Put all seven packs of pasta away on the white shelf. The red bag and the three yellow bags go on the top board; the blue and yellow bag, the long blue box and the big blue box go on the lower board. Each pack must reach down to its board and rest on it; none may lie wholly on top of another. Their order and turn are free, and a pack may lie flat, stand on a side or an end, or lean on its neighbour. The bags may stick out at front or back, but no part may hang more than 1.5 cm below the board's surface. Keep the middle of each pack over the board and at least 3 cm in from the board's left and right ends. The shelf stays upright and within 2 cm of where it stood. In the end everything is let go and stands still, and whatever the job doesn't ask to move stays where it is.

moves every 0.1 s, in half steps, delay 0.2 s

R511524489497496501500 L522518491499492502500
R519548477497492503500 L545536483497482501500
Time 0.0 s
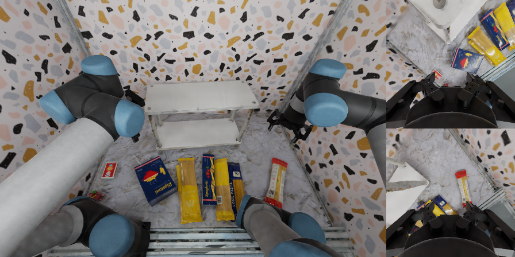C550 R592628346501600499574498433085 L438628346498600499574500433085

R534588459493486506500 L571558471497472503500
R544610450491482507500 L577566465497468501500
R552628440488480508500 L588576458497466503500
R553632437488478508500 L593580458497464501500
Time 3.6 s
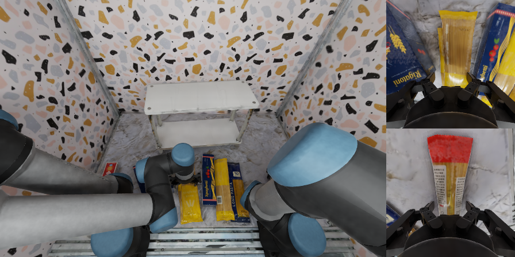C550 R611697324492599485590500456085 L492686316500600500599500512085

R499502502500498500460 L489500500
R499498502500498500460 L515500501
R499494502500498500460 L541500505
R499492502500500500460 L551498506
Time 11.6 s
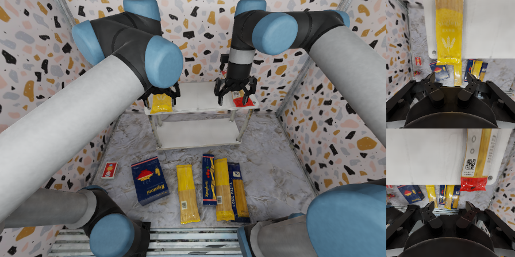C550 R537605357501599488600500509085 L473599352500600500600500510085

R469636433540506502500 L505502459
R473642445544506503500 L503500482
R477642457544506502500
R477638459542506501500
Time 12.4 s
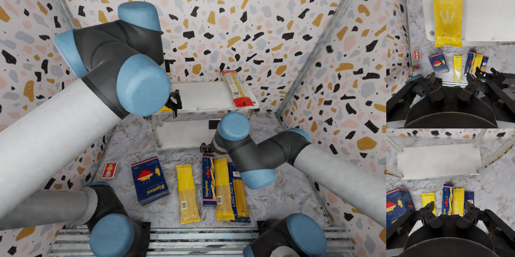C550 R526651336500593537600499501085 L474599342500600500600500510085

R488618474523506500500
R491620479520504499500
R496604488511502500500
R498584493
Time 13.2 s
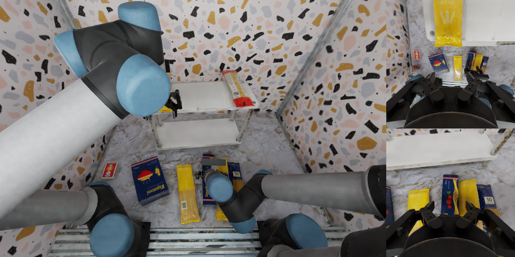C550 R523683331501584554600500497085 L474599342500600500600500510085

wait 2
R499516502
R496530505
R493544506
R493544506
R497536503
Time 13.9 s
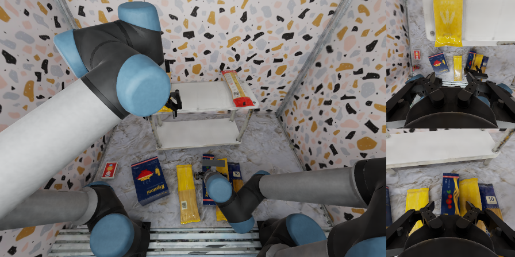C550 R523687331501584554600500497085 L474599342500600500600500510085

R499526502
R500514500
R500510500
R500502500500502500460
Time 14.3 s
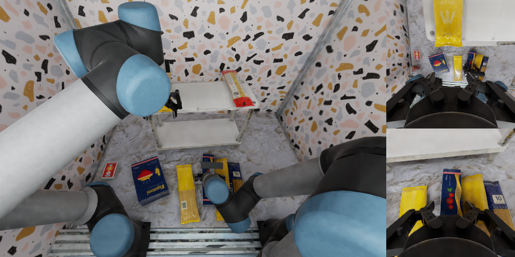C550 R522692332501584554600500497085 L474599342500600500600500510085

R500498500500502500460
R500494500500502500460
R500492500500500500460
R500494500500500500460
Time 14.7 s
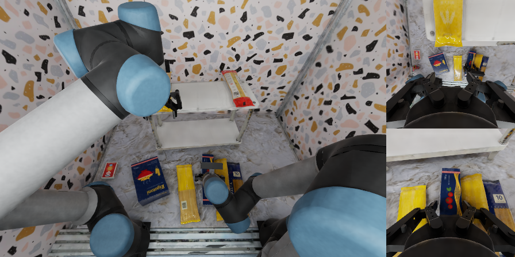C550 R522692332502584554600500496056 L474599342500600500600500510085

R499496502502500501460
R499498502502500501460
R499498502502500501460
hold
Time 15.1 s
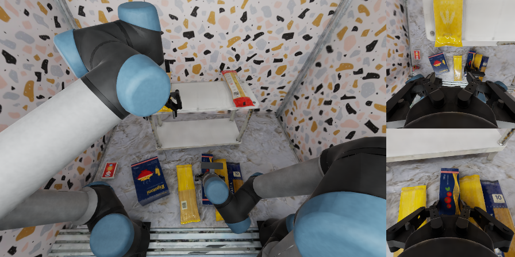C550 R522692331502584554600500496053 L474599342500600500600500510085

hold
R499472502
R502444501
R516414502500494500490
R531406503500490500490
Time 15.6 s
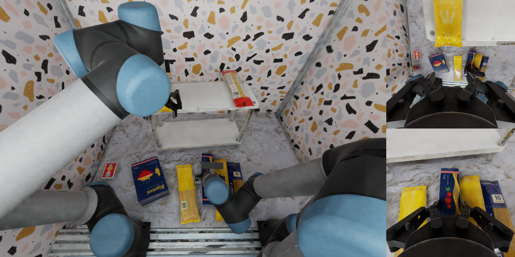C550 R522689331502584554600500496053 L474599342500600500600500510085

R545410506500488500490
R549422506502490501490
R537456505
R519480505
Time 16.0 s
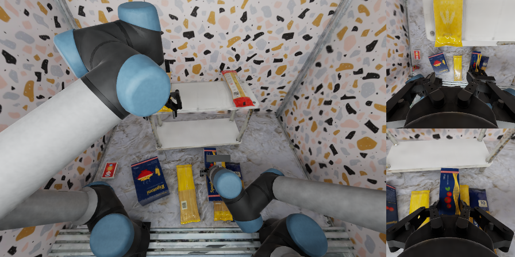C550 R528672331498584554600500504053 L474599342500600500600500510085

R507500505
R505500504
R504500506
R504500506
R502500505
hold
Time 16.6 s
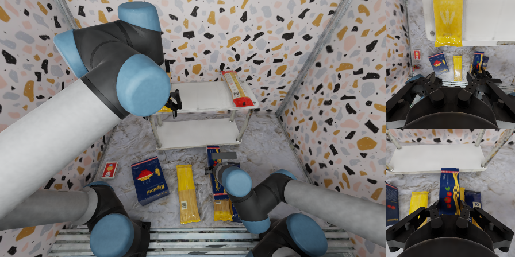C550 R530670331498584554600500505053 L474599342500600500600500510085

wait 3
R511500523
R521500546500498500490
R538500582500496500490
R545498602500494500490
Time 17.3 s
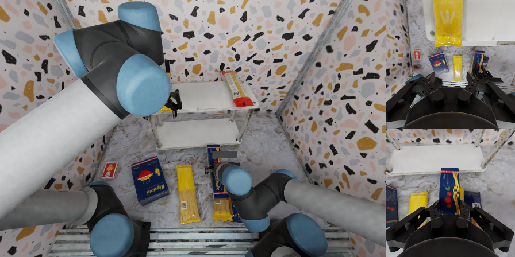C550 R532670335498584554600500505053 L474599342500600500600500510085

R548500623500494500490
R543500625
R531502629500496500490
R521502627
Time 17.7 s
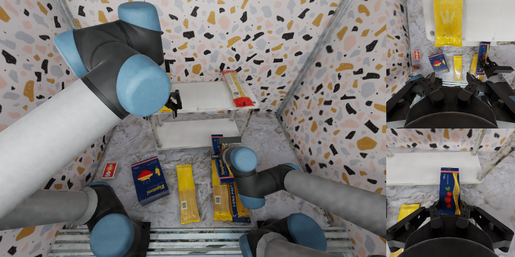C550 R540670355496584554600500508053 L474599342500600500600500510085

R504506625
R497506623
R490510612
R489512603
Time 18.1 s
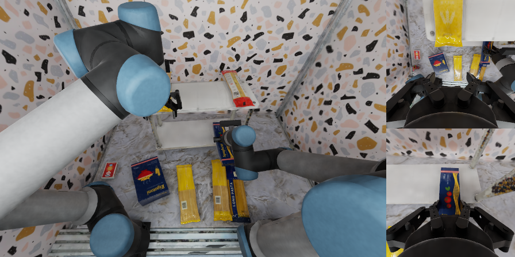C550 R542671378495584554600500509053 L474599342500600500600500510085

R493520564
R496524535
R500520506
R499514502
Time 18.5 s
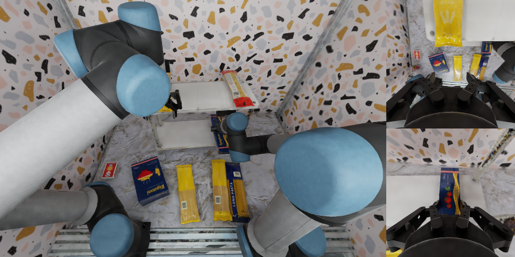C550 R541673391495584554600500509053 L474599342500600500600500510085

R498506499500498500532
R499504497500498500532
R499502497498498499532
R501502498498500499525
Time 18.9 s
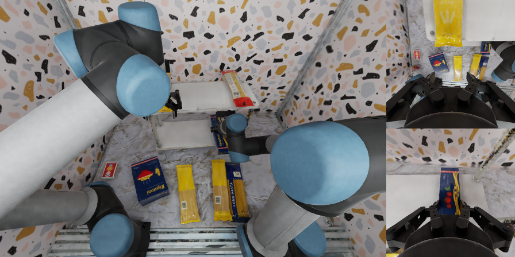C550 R541675392495584555600500510060 L474599342500600500600500510085

R501502498498500499513
hold
hold
hold
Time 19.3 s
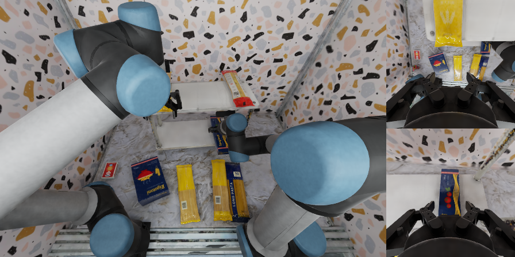C550 R541675392495584554600500510085 L474599342500600500600500510085

R501480481 L508526490
R503460463 L517552478
R508462411 L528586466499498502500
R511484374 L532600459
R512504342489500500500 L540618451499496502500
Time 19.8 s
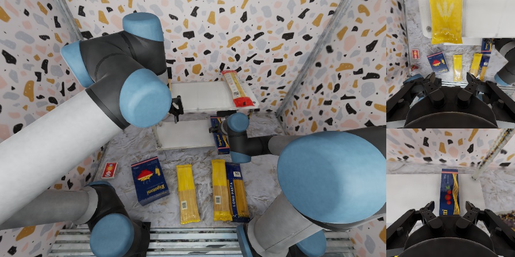C550 R542670386495584554600500509085 L477606339500600500599500510085

R509506339481500499500 L541626447
R505510344467502498500 L544632446497496501500
R503514349460504498500 L542632445
R501518353450506496500 L542630443500496500500
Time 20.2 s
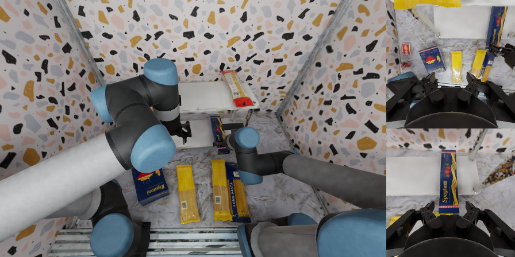C550 R545671357496589545600500508085 L484629330499600499599501512085

R501520349448504498500 L541630443
R500534357448504498500 L540628444503496499500
R500548368454504498500 L537626446
R499562412469502497500 L528622459
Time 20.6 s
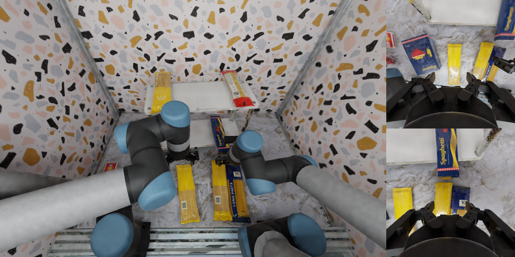C550 R546675331499599514600500504085 L491652320499600499599501514085

R498566448484500498500 L519620473501498498500
R496544483 L509598488
R495520490 L502576494
R495500496 L500538500
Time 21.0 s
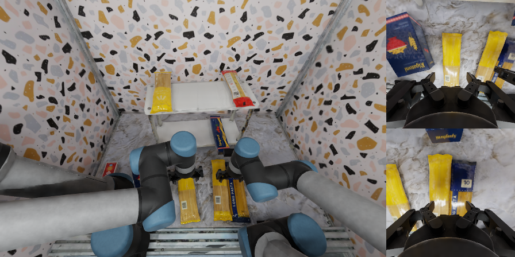C550 R547686320500600500600500501085 L495674314500600500599500515085

R495500496 L500518500
R495500496
R495500496
R497500497
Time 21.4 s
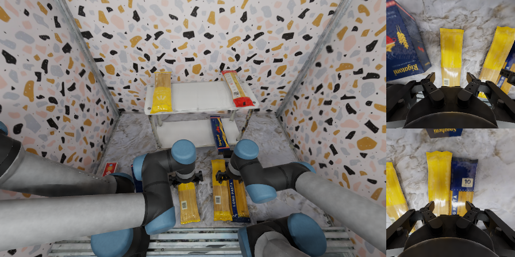C550 R547686320500600500600500502085 L495678314500600500599500515085

hold
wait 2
L500516500
L500534500
L501556498
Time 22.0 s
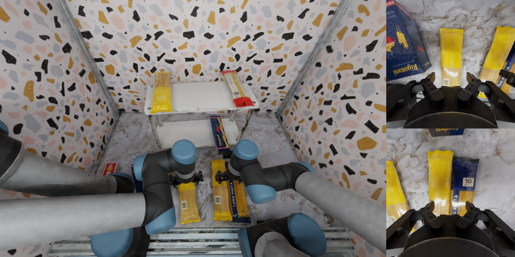C550 R546686320500600500600500502085 L495679314500600500599500515085

L501562498500502500500
L501562498
L498554499
L498546499
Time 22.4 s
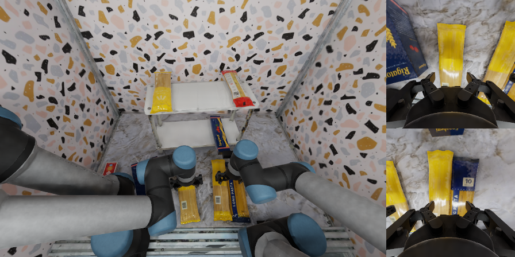C550 R546686320500600500600500502085 L496689313500600500599500515085

L498540499
L500532500
L500526500
L498516499
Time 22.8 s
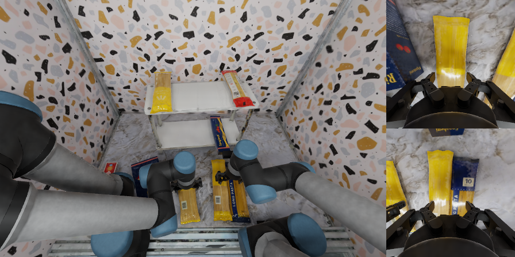C550 R546686320500600500600500502085 L496697313500600500599500515085

L498510499
L498502499500500500460
L500498500500500500460
L498494499500500500460
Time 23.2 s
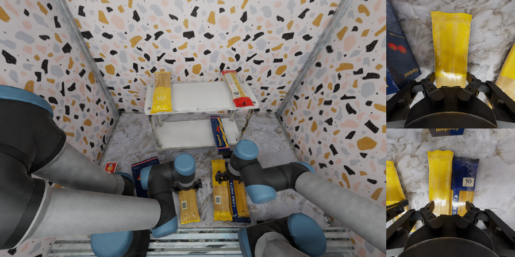C550 R546686320500600500600500502085 L496699313500600500599500515084

L498492499499500502460
L500494500500500500460
L502496501500500500460
L504498501501500498460
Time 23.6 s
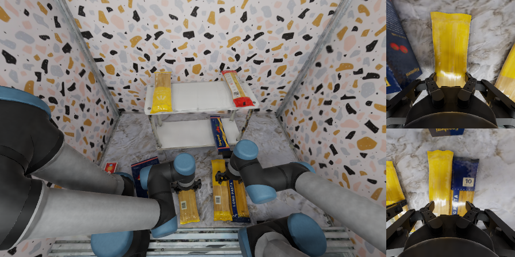C550 R546686320500600500600500502085 L495698313499600500599501515070

L502498501500500500460
L504498501
hold
hold
